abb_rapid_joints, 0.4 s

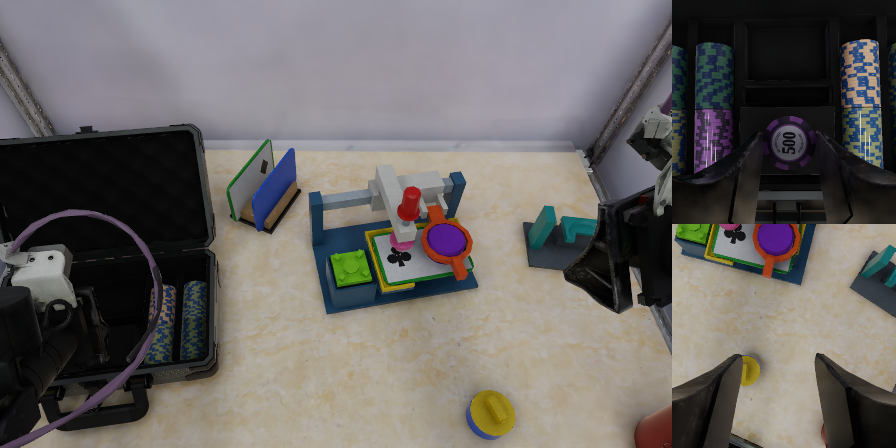R joints -3 61 81 -61 -20 -19, 267 -273 321, 71 32 -63, 42 -91 1, 52. L joints 4 55 26 -6 -3 -3, 290 336 107, 80 11 -59, 14 -99 0, 38. Camera 8 5 719, 61 -2 -79, -1 -100 2
T_ROB_R: MoveAbsJ [-2.7,61.0,81.3,-61.3,-20.0,-18.8], vmax, fine, tool0;
T_ROB_R: g_MoveTo 52.0;
T_ROB_L: MoveAbsJ [3.8,54.6,25.7,-6.4,-3.4,-2.6], vmax, fine, tool0;
T_ROB_L: g_MoveTo 38.2;

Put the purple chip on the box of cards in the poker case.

T_ROB_R: g_MoveTo 51.4;
T_ROB_L: MoveAbsJ [3.8,55.3,24.6,-4.9,-3.3,-2.4], vmax, fine, tool0;
T_ROB_L: g_MoveTo 0.0;
